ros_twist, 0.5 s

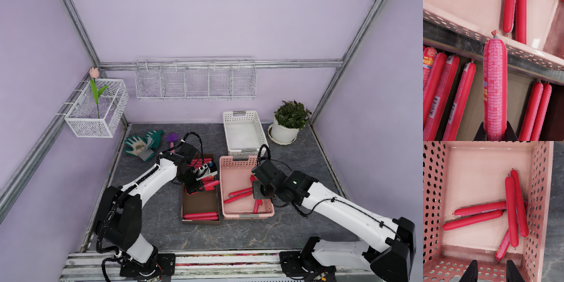R 228 -126 155, 44 13 -89, 7 -99 -11, 28. L 264 101 99, 0 -46 -89, -93 -33 17, 16. Camera -113 67 870, 64 -1 -77, -2 -100 0

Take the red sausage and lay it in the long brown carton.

right_twist: {linear: {x: 0.012, y: -0.016, z: 0.000}, angular: {x: -0.31, y: 0.09, z: 0.16}}
right_gripper: {position: 0.028}
left_twist: {linear: {x: 0.001, y: 0.019, z: -0.010}, angular: {x: 0.20, y: -0.25, z: -0.40}}
left_gripper: {position: 0.010}
